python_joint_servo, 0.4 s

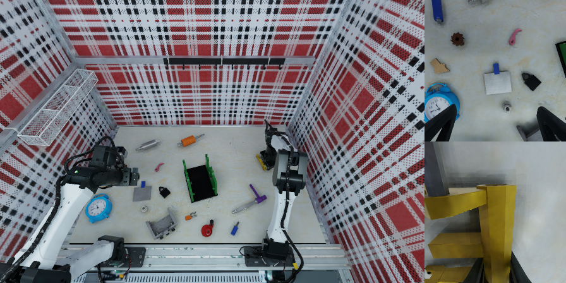R joints -8 128 100 -61 5 64, 423 -380 16, 0 -9 -100, -95 -30 3, 26. L joints -7 61 64 -62 -4 -7, 257 284 203, 50 0 -87, 1 -100 0, 94. Camera -124 -71 879, 65 0 -76, 0 -100 0
right.servo_j([-0.143, 2.238, 1.740, -1.062, 0.090, 1.121])
right.gripper.move(0.026)
left.servo_j([-0.124, 1.063, 1.111, -1.091, -0.073, -0.115])
left.gripper.move(0.094)

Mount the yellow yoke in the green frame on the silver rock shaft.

right.servo_j([-0.126, 2.201, 1.812, -1.160, 0.086, 1.004])
right.gripper.move(0.000)
